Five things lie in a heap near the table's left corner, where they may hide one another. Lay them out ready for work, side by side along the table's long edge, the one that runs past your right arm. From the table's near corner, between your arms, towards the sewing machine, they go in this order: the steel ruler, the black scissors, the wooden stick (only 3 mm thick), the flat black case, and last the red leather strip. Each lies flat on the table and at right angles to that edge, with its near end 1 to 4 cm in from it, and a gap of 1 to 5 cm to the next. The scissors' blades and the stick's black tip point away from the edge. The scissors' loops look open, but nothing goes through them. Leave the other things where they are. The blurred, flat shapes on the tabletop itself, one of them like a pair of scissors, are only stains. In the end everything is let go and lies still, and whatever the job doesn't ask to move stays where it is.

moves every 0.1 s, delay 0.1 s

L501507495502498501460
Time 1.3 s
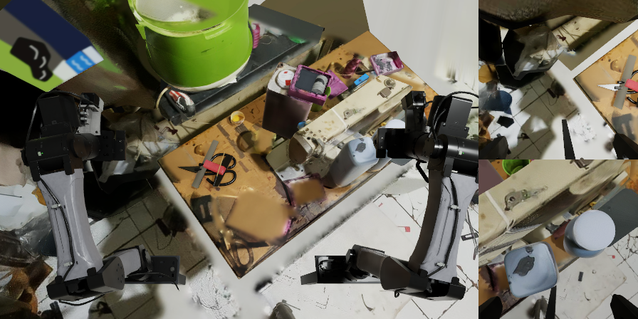C568 R594687338500586551600500499092 L417689335500587549600500500092

L502514489503496502460
L513530479501496502460
L523537473500496503476
L538544476496499502486
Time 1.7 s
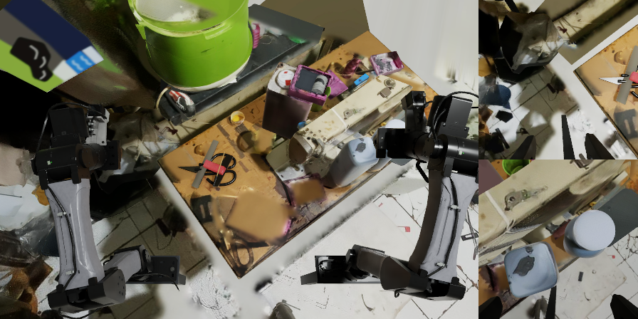C568 R594687338500586551600500499092 L420698329500589546600500500038

L545547483493500501500
L554551495489503500500
L559556502485504500500
L565554508484505498500
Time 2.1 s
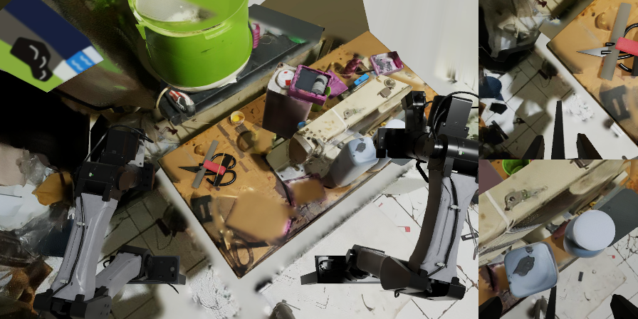C568 R594687338500586551600500499092 L438714322503594534599501489030

L570551510484506496500
L572544518488506496500
L573535523491506495500
L570531532494504495500
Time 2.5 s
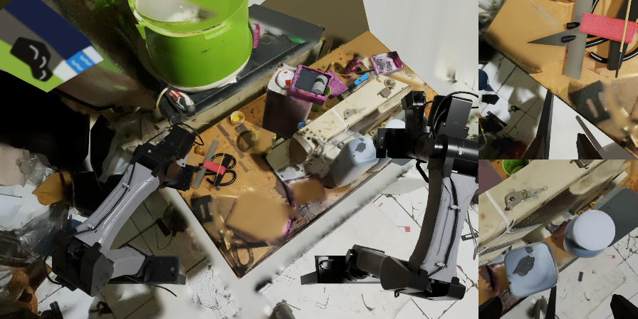C568 R594687338500586551600500499092 L459733325504599514597499477030

L568528539496503495500
L555522537499501495500
L543518533499500497500
L525513515499499498500
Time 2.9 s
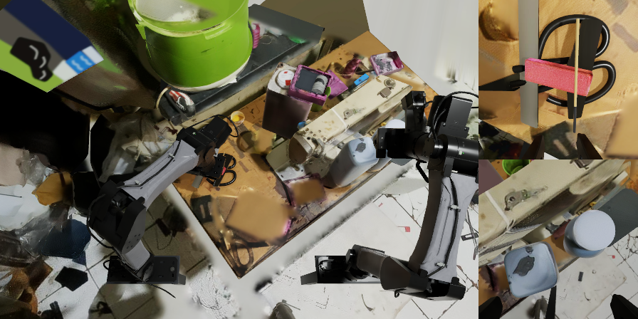C568 R594687338500586551600500499092 L479745338505599509596497473030

L513512501497499499500
L505506493498499500500
L501501492
L499502492
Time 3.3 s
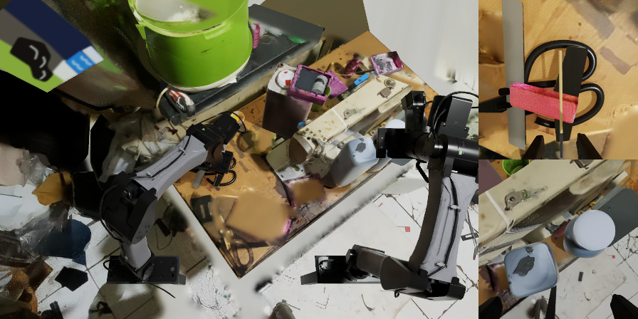C568 R594687338500586551600500499092 L482746340506599510596497473030

L499502492
L499502492
L499502492
L499502492
L499502492
L499502493
L499501494
